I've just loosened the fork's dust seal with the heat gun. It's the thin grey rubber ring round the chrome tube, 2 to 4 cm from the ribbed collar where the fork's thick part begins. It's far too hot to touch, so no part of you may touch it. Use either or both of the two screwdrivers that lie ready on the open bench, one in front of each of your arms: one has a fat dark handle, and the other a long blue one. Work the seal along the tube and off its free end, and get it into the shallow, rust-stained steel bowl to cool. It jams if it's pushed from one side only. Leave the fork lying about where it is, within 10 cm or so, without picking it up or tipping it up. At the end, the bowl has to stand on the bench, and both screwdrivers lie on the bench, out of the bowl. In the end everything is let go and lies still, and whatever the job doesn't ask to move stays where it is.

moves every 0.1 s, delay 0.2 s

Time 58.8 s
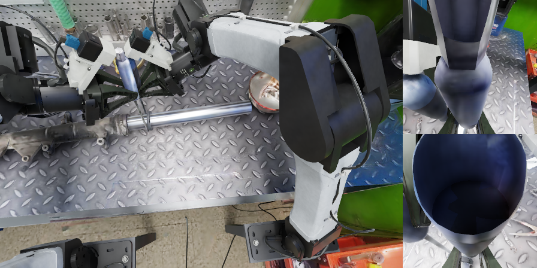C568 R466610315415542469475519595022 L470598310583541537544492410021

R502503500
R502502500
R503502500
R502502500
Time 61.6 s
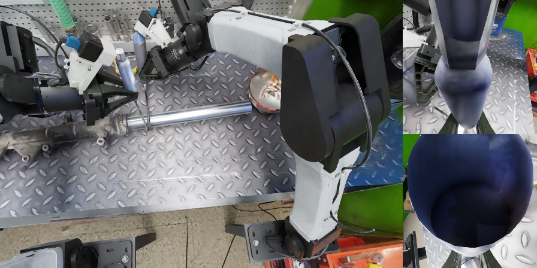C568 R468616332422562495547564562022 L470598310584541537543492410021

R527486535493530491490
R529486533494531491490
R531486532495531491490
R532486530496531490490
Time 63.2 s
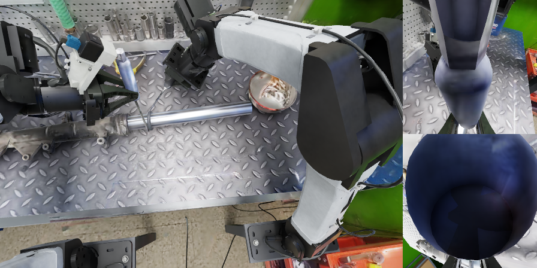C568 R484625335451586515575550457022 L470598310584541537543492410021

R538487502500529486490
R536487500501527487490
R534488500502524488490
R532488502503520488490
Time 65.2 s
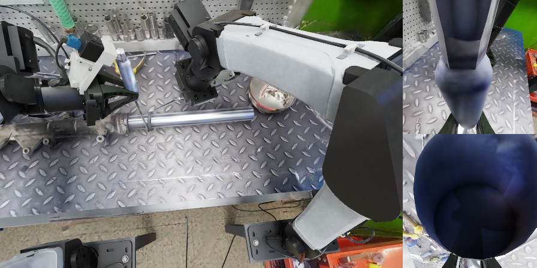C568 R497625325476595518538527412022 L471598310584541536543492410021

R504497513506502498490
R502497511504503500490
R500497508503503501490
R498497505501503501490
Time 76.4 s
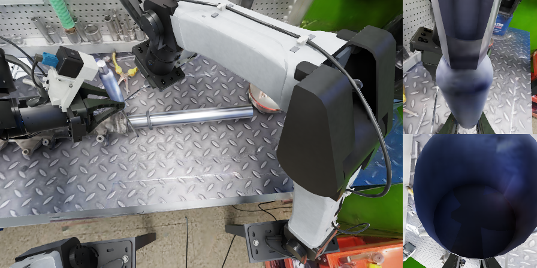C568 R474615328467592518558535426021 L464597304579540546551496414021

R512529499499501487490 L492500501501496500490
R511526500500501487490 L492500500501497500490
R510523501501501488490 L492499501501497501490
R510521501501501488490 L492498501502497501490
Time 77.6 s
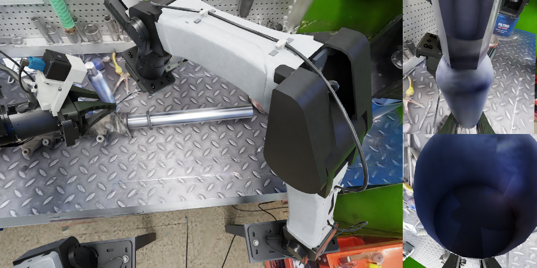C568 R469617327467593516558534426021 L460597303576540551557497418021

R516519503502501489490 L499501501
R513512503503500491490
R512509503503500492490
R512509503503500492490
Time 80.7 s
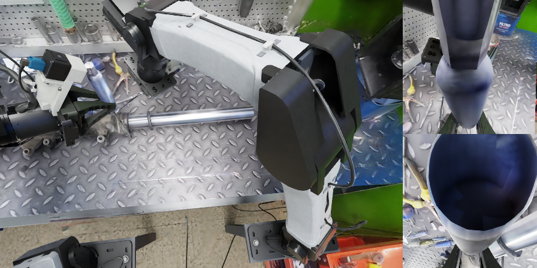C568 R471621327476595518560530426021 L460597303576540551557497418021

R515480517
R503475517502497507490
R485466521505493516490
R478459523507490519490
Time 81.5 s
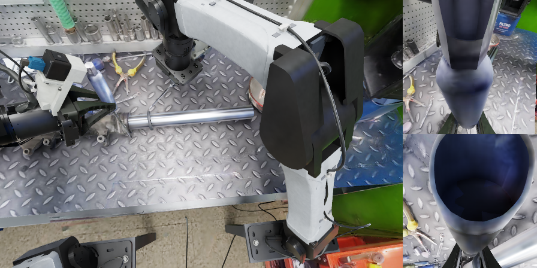C568 R488622337489598517572519434021 L460597303576540551557497418021

R453463518510473525490
R452461517511472526490
R452459515511472526490
R452459513511472526490
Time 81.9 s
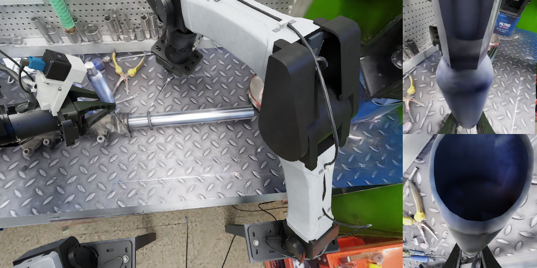C568 R485622341481597518584525452021 L460597303576540551557497418021

R452458512511472526490
R451456511511471526490
R451455509512471526490
R451453509513471527490
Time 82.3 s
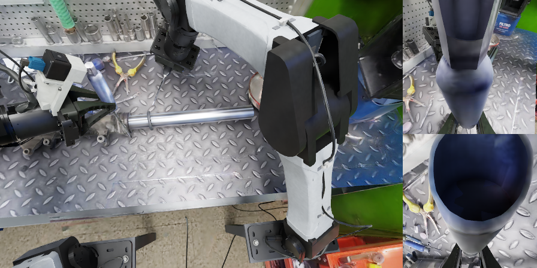C568 R481623344470594517592534479021 L460597303576540551557497418021

R452451506513471527490
R453452503513471527490
R454451502513471527490
R455451499513471527490
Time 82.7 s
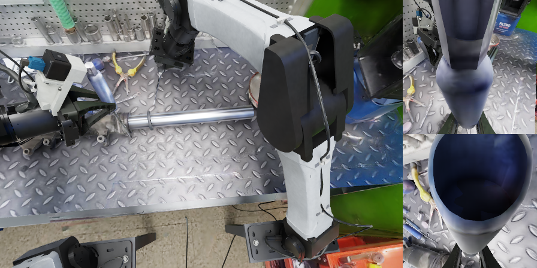C568 R476622346459590516591541506021 L460597303576540551557497418021

R457453496512470527490
R458454494512470527490
R460455491512470527490
R461455489512470527490
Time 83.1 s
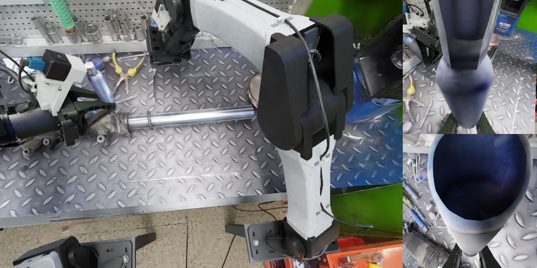C568 R472620346448584514583546532021 L460597303576540551557497418021

R463455485512470526490
R464454484512470526490
R465453482513470527490
R466452482513470528490
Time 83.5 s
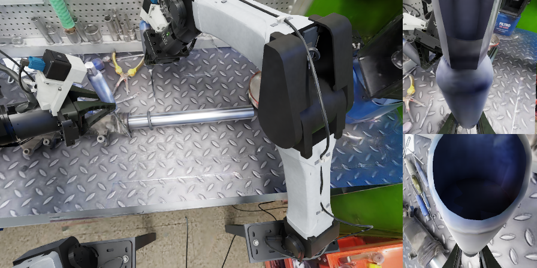C568 R469619345440579510571547553021 L460597303576540551557497418021

R469451479513470528490
R470447479514470528490
R471445478514470529490
R473444477515470529490
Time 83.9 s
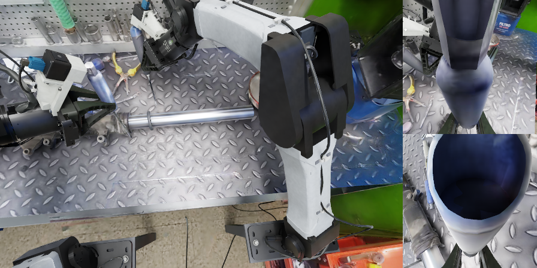C568 R466620340432573502550544575021 L460597303576540551557497418021

R474446474516471528490
R476447473517471527490
R479449472518471527490
R480451471518471527490
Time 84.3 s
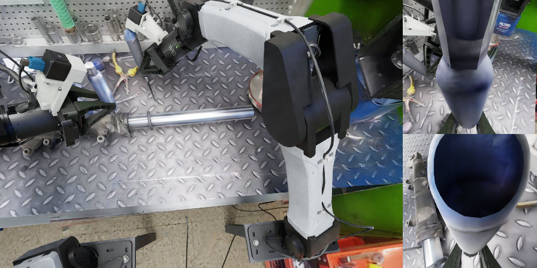C568 R465617336425565494527539588021 L460597303576540551557497418021

R482453470517471527490 L501500501500501499490
R482455469517472526490 L503500502
R483457468516473526490 L506500504500503499490
R483460467515474525490 L509499504499505498490
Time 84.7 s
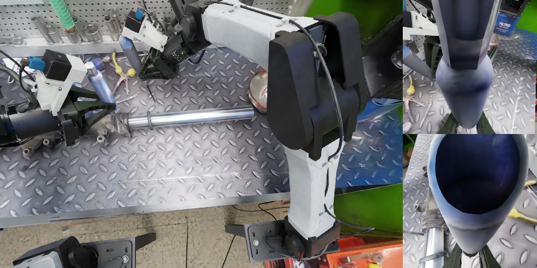C568 R466616331421560487505527596021 L460597304576540551557497418021

R483463470510478523490 L511499506498506498490
R482467472506482521490 L511495508500506498490
R480472473500486518490 L509491509501505499490
R480477474496489515490 L508490508502504499490
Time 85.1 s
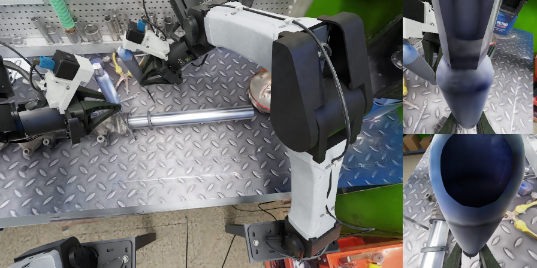C568 R466615326419555481485512598021 L462600305578541547554493416021

R479478475494491514490 L505490507502503500490
R479481475492492513490 L504491506502503500490
R479483474490493512490 L504491507502503500490
R479485472489493511490 L504492506502503500490
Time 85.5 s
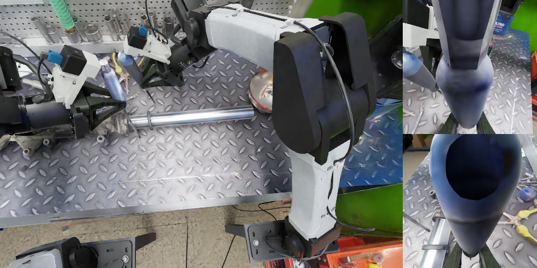C568 R467615324418554479479507598021 L464600307580541544551492414021

R479485473489493510490 L504492504502502500490
R480486472488493510490 L503491503502502500490
R481486470488493509490 L503492503502502500490
R482487469488493509490 L502492504
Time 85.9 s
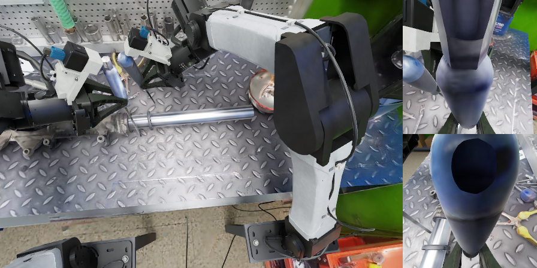C568 R467615323418553479479506598021 L465600307581541542550491414021

R482487470487494509490 L502492503
R481487471486495508490 L501493502
R481487472485495508490 L501496501
R481487472484495508490 L501498501
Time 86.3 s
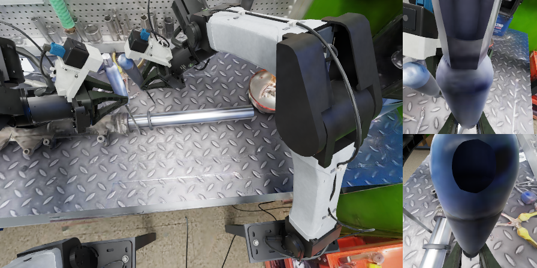C568 R467615322418553479477503597021 L465598308581540542549492413021

R481487472484495508490
R481487472485495508490
R481487472485495508490
R481487472484495508490
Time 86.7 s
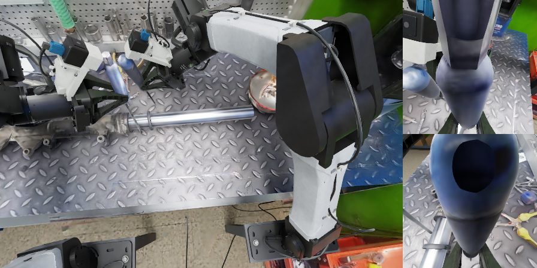C568 R467615322418553479477503597021 L466598308581540542548493413021

R481487472484495508490
R481487472484495508490
R481487472484495508490
R481487472484495508490
R481487472484495508490
R481487473484495508490
R500500500500500500490
hold
R498499498
R497499498
R496499498497501500490
R496499499497501500490
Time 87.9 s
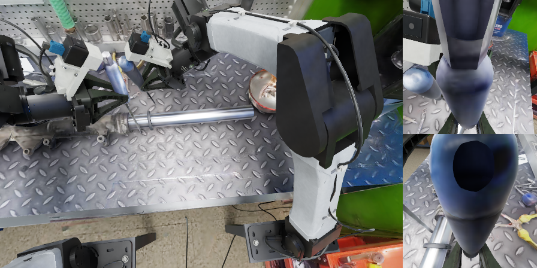C568 R467615322418553478475501597021 L466598308581540542548493413021

R496496499497502500490 L500500499
R496494499496502500490 L500500499501501500490
R496487499496502500490 L501500497502501501490
R496481500496502500490 L501500495503502501490
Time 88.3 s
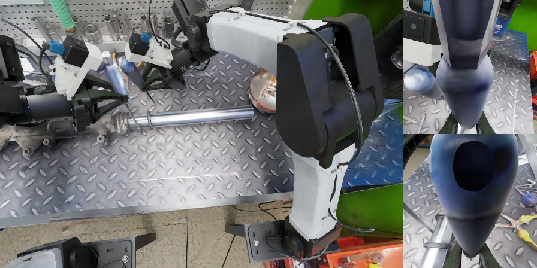C568 R467615322418553478474500597021 L466598308582540542548493413021

R496474501496503500490 L502500493504502501490
R493467502497503502490 L502501491505502502490
R489464501497502506490 L503501490505502502490
R485460500498501509490 L503502488505503502490
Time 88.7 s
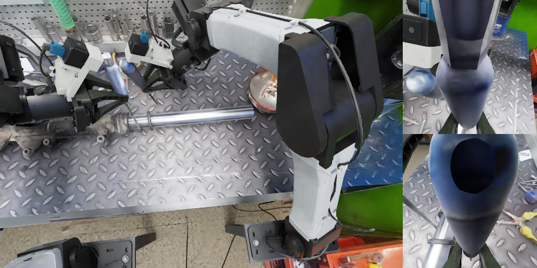C568 R469615321421557477474503597021 L466598308582540542547496412021

R481461496498499513490 L503503487505503502490
R478461493497498515490 L503503487505503502490
R476462489496497517490 L503503487505503502490
R476463487496496518490 L503504488504502501490
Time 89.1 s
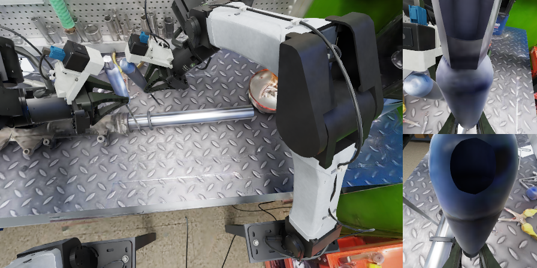C568 R469615321422558478475504597021 L466597307582539542545501411021

R475464485496495518490 L502504489503502501490
R473464483496493519490 L502504491
R472464481495492520490 L502504492
R471464478495491521490 L502504492
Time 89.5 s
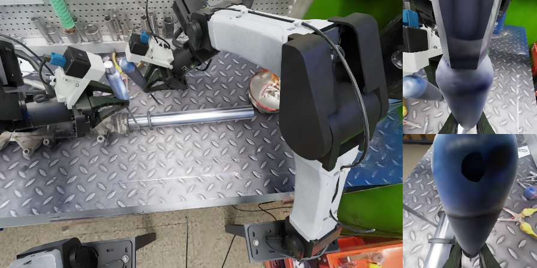C568 R469615321420557480478503597021 L467597306582539541543504410021

R472464478495491520490 L502504492
R472464477495490519490 L501503494
R472464476495490518490 L500501497
R472464477495490518490 L500501498
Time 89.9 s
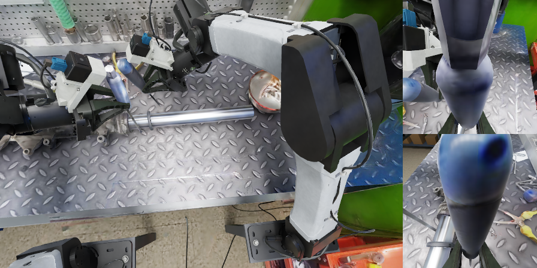C568 R468615321418554480477502597021 L467598304583539541543505410021

R474463478495491518490
R475463479494491517490
R476463479494491516490
R476463480494491516490
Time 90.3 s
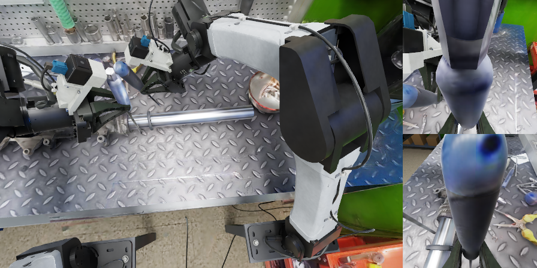C568 R467615320417552479476501597021 L467598303583538541542505410021

R480463483494492516490
R490465492494495515490
R495468497495497513490
R497471498496497511490
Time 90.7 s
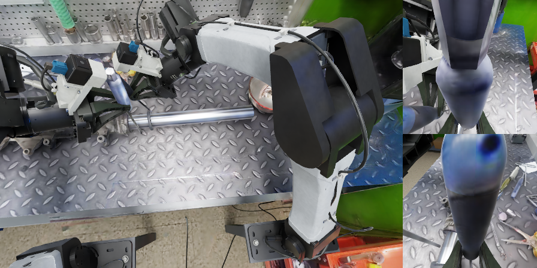C568 R461614315417549474471502596021 L467598303583538541542505410021

R498474498497497510490
R498477499499497508490
R499483497499497506490
R499488497500498504490
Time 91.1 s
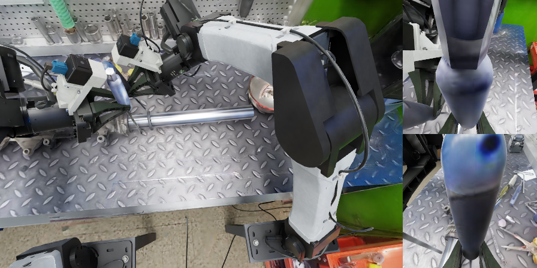C568 R461610315414543472470503595021 L467598303583538541542505410021

R500493497
R500495499
R501496499
R501498500
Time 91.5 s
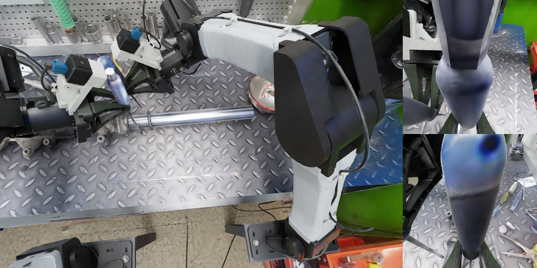C568 R461607314413539469468504595021 L467598303583538541542505410021

hold
hold
R501503500
R500503500
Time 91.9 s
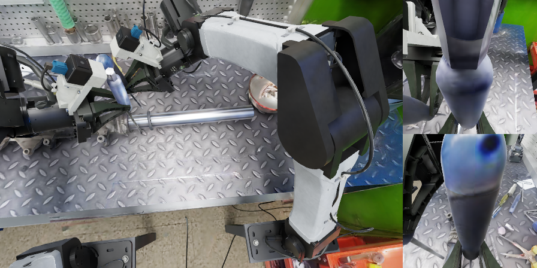C568 R461606314413539470468503595021 L467598303583538541542505410021

R500503500
R501503500
R500503500
R500503500
R500502500
R501502500
R501502500501500500490
R501502500501499502490
R501501501500498503490
R502500500500498504490
R501500500499497505490
R501500499499496505490
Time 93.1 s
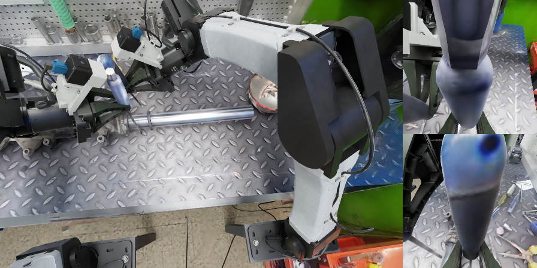C568 R461606315413538470468500595021 L467598303583538541542505410021

R501501499499496505490
R501502500498496506490
R500502501498496506490
R500503501498496506490
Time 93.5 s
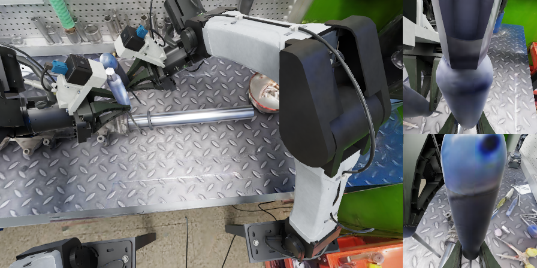C568 R462604315412535469466496594021 L467598303583538541542505410021

R499505501498496506490
R498506501497497504490
R498508501496497503490
R498509502496498502490
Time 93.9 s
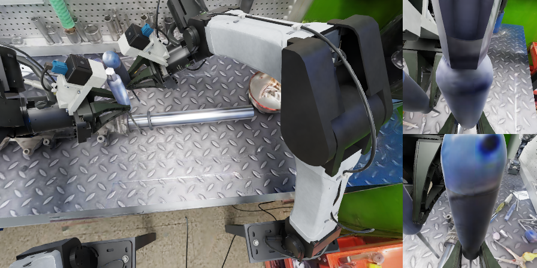C568 R463603315411532468464493593021 L467598303583538541542505410021

R498510503496498502490
R498509503496499501490
R498508502497499501490
R499503500
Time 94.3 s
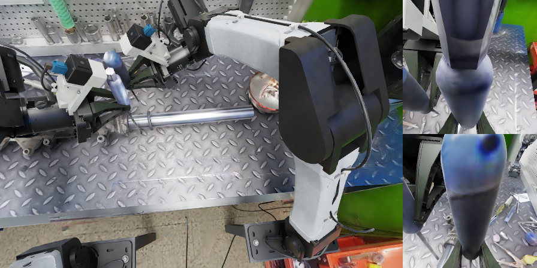C568 R463604315411529466463494592021 L467598303583538541542505410021

hold
hold
hold
hold
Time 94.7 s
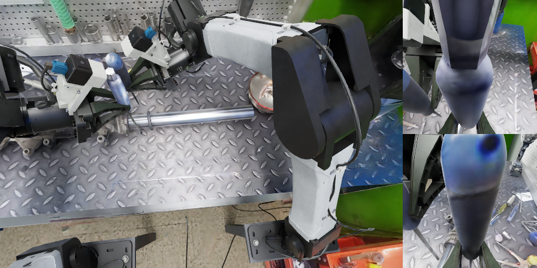C568 R462605315411528465462495592021 L467598303583538541542505410021

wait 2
R500502500
R500503500499500499490
R501506498498500498490
R501509497497500498490
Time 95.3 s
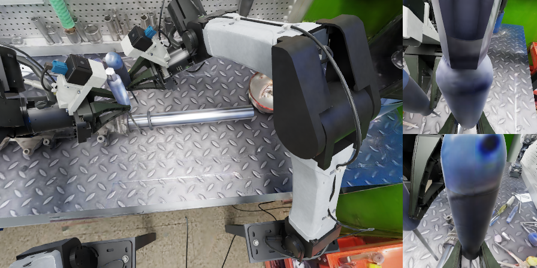C568 R462604315411528465462494592021 L467598303583538541542505410021

R502511495496500498490 L501500501
R502512494496500497490 L501500502
R503514492495500497490 L502500503
R503516491495500497490 L502500503501501500490
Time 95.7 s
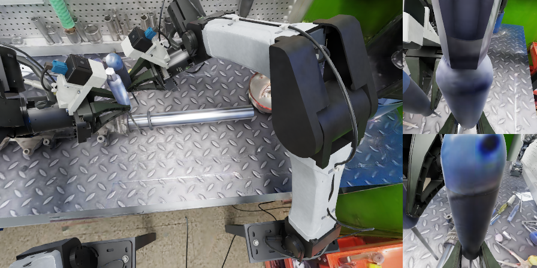C568 R462606315411528465462495592021 L467598303583538541542505410021

R503515491495500497490 L502500503
R504514490495500496490 L502501504
R504513490494500496490 L503500504501502500490
R505513489494500496490 L503501505
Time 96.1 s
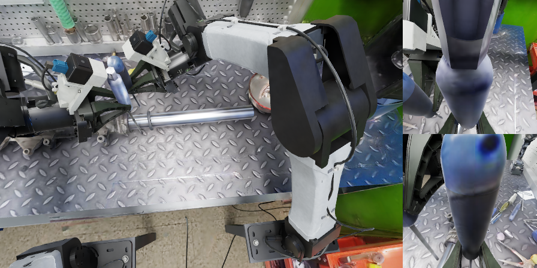C568 R463607315411528464462496592021 L468598304583538541542505409021

R506512489494500496490 L503501506500502500490
R506511489495500497490 L503501507
R506509489495500497490 L503500508500502500490
R506508490496500497490 L502498508
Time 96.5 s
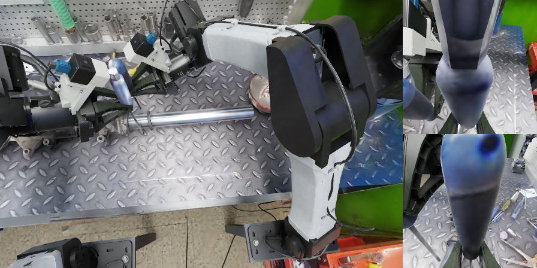C568 R463608314411528464462499592021 L469598303584538539541504409021

R506505491497500498490 L502497509501502501490
R506505491497500498490 L502496510
R505504492497500498490 L501496510
R505503493 L500496509
